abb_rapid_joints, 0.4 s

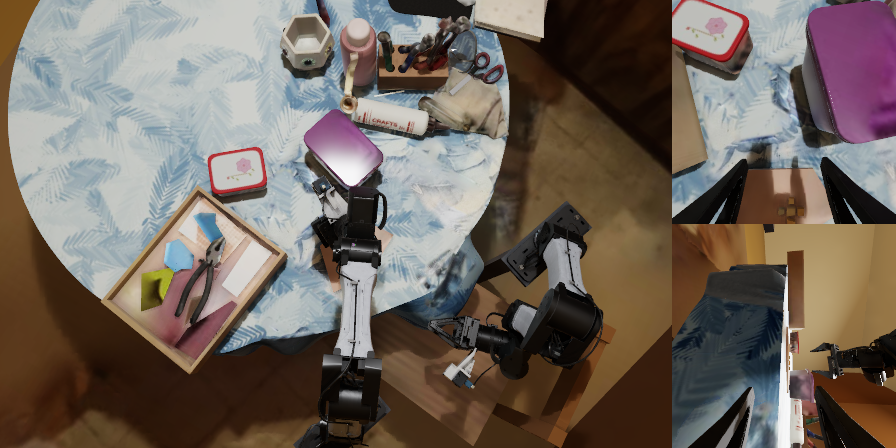R joints 115 131 26 77 80 -60, 32 13 14, 82 56 -9, 10 1 100, 60. L joints -45 106 78 -32 -19 -33, 358 24 104, 57 -10 -82, -14 -99 3, 73. Camera 148 192 1387, 14 -12 -98, -65 -76 -1
T_ROB_R: MoveAbsJ [115.2,130.7,25.7,76.7,79.6,-59.8], vmax, fine, tool0;
T_ROB_R: g_MoveTo 59.6;
T_ROB_L: MoveAbsJ [-45.4,106.1,77.9,-31.8,-19.3,-33.5], vmax, fine, tool0;
T_ROB_L: g_MoveTo 73.4;

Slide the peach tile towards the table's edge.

T_ROB_R: MoveAbsJ [115.2,130.7,25.5,76.8,79.6,-59.9], vmax, fine, tool0;
T_ROB_R: g_MoveTo 59.3;
T_ROB_L: MoveAbsJ [-45.8,109.9,78.2,-34.3,-18.5,-34.3], vmax, fine, tool0;
T_ROB_L: g_MoveTo 72.5;
